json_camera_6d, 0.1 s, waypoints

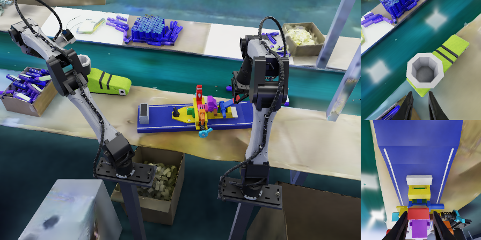R 213 -86 1231, -21 68 70, 7 73 -68, 38. L -446 -242 1283, 46 8 88, 60 70 -38, 25. Camera 970, 0 -67 -74
{"right": {"position": [0.213, -0.086, 1.231], "rotation": [0.976, 0.097, 0.195, 0.065, 0.727, -0.684], "gripper": 0.038}, "left": {"position": [-0.446, -0.242, 1.283], "rotation": [0.648, -0.711, -0.273, 0.604, 0.698, -0.384], "gripper": 0.025}}

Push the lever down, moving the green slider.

{"right": {"position": [0.212, -0.095, 1.224], "rotation": [0.978, 0.085, 0.191, 0.065, 0.747, -0.662], "gripper": 0.039}, "left": {"position": [-0.446, -0.243, 1.282], "rotation": [0.646, -0.712, -0.274, 0.605, 0.697, -0.385], "gripper": 0.025}}
